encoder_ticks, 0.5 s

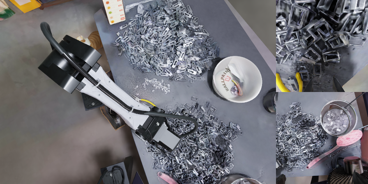R joints -13 79 99 -85 -6 -10, 279 -277 306, 44 1 -90, -1 -100 -2, 92. L joints -53 100 62 -52 0 4, 180 -3 40, 1 0 -100, -84 -55 -1, 26. Camera 148 -6 750, 6 19 -98, 96 -30 0
1902,2945,3170,1087,1984,1929,92,1450,3189,2751,1455,2048,2098,26

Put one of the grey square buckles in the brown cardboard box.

1902,2945,3170,1087,1984,1929,92,1475,3209,2718,1504,2052,2128,27
